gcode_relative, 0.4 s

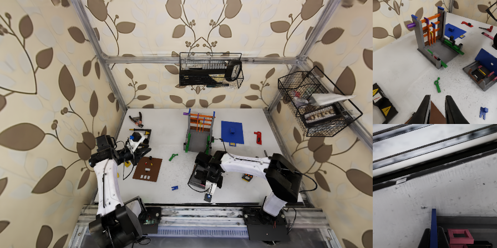R 125 -41 45, -22 11 -97, 31 95 4, 6. L 247 265 242, 57 -70 -43, -78 -63 0, 20. Camera -127 70 889, 63 1 -78, 1 -100 -1

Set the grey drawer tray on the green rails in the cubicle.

T1 G91 G1 X11.0 Y16.6 Z32.0 A-1.3 B-1.2 C-9.2 S0.0
T2 G91 G1 X0.0 Y0.0 Z0.0 A0.0 B0.0 C0.0 S20.3
